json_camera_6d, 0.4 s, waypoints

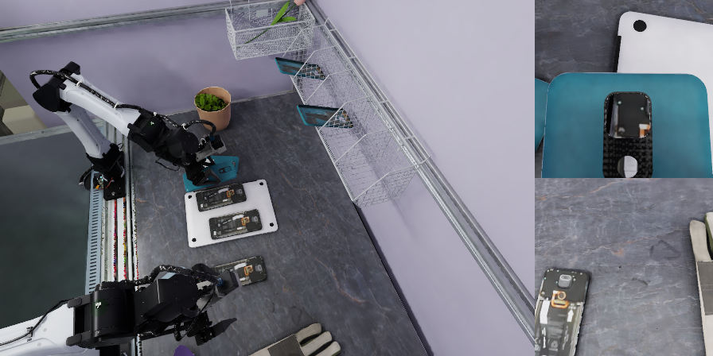R -92 255 677, 63 14 77, 39 80 -46, 92. L -167 -18 1005, 63 34 70, 32 71 -63, 76. Camera 929, 0 -57 -82
{"right": {"position": [-0.092, 0.255, 0.677], "rotation": [0.676, -0.585, -0.448, 0.385, 0.799, -0.462], "gripper": 0.092}, "left": {"position": [-0.167, -0.018, 1.005], "rotation": [0.711, -0.616, -0.339, 0.316, 0.710, -0.629], "gripper": 0.076}}

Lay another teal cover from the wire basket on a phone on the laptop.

{"right": {"position": [-0.120, 0.262, 0.679], "rotation": [0.569, -0.775, -0.276, 0.645, 0.629, -0.435], "gripper": 0.093}, "left": {"position": [-0.182, -0.001, 1.041], "rotation": [0.772, -0.522, -0.362, 0.294, 0.799, -0.525], "gripper": 0.062}}
